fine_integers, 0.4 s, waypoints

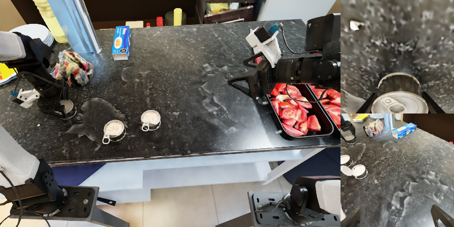R 307 -175 197, 49 71 -51, 82 -58 -2, 94. L 296 386 24, -1 0 -100, 99 17 -1, 64. Camera -80 -1 562, 56 3 -83, 3 -100 -1
30679,-17488,19716,-21263,-10875,-11927,9353,29639,38583,2385,-20249,-23974,124,6352

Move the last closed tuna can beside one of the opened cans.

30724,-17485,19810,-21247,-10870,-11948,9460,29400,37488,5836,-20357,-23990,130,2228
